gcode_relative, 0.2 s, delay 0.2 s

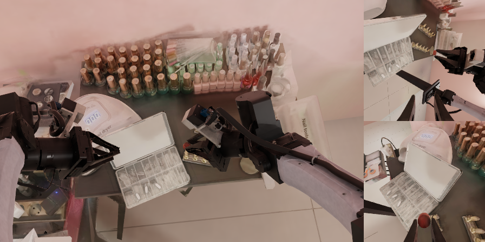R 332 -13 118, 29 76 -58, 90 -43 -11, 16. L 301 156 188, 17 -78 -60, 10 -59 80, 23. Camera 42 36 823, 45 -4 -89, -9 -100 0

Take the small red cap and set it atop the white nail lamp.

T1 G91 G1 X-0.9 Y7.6 Z1.2 A1.2 B-0.8 C4.4 S10.2
T2 G91 G1 X1.3 Y-12.5 Z-8.6 A-0.1 B0.0 C0.0 S21.6
